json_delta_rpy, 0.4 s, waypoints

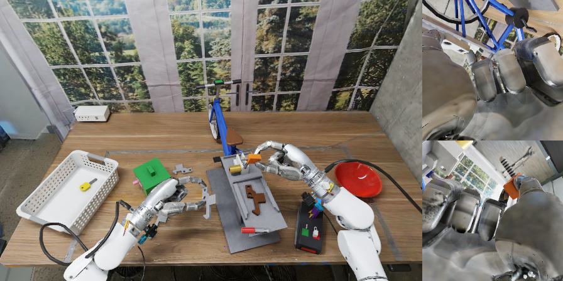R 505 -63 301, -13 99 -3, -98 -13 -13, 12, tips -33 -155 235, -33 -176 236, -11 -149 138, 9 -149 135, 27 -154 126. L 461 85 184, 13 -93 -35, 99 9 14, 40, tips -56 143 234, -55 193 234, -27 152 133, -6 155 129, 17 164 122. Camera 30 38 850, 70 4 -71, 5 -100 0

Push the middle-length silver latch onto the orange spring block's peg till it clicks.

{"right": {"rotation": {"roll": -0.1, "pitch": -0.1, "yaw": -0.1}, "grip": 0.00, "thumb": {"thumb_x": -0.1, "thumb_y": 0.1, "thumb_z": 0.1}, "index": {"index_x": 0.0, "index_y": 0.1, "index_z": 0.0}}, "left": {"position": {"x": 12.0, "y": -39.5, "z": 110.0}, "rotation": {"roll": -28.3, "pitch": 1.7, "yaw": 2.5}, "grip": 0.00, "index": {"index_x": 0.1, "index_y": -0.2, "index_z": 0.0}}}
